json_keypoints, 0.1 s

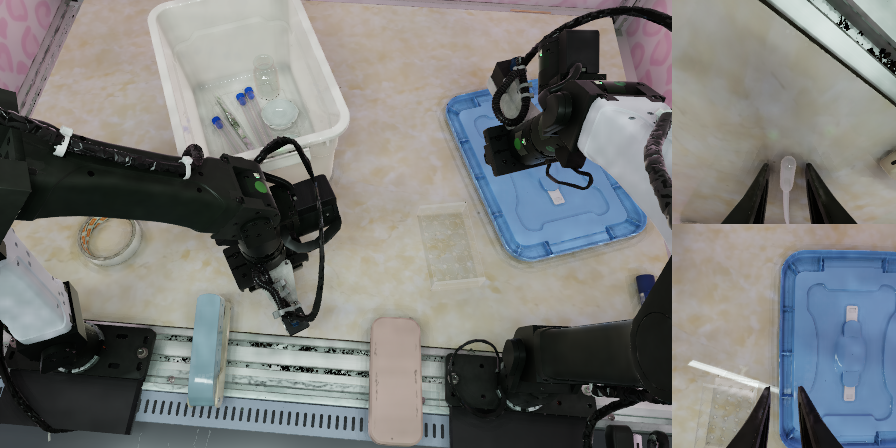R 314 -272 106, 39 13 -91, 33 -94 0, 26. L 133 53 13, 1 0 -100, -52 85 -1, 34. Camera -100 -60 700, 43 3 -90, 8 -100 0
{"right": {"points": [267.5, -288.2, 215.5, 306.2, -250.7, 105.9, 321.5, -293.9, 106.1]}, "left": {"points": [131.9, 52.4, 133.1, 119.0, 75.6, 13.0, 147.3, 29.4, 13.3]}}

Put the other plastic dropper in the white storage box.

{"right": {"points": [267.5, -288.4, 215.6, 306.4, -251.0, 106.0, 321.6, -294.2, 106.2]}, "left": {"points": [132.5, 53.3, 129.2, 120.4, 75.5, 9.3, 146.2, 33.3, 9.1]}}
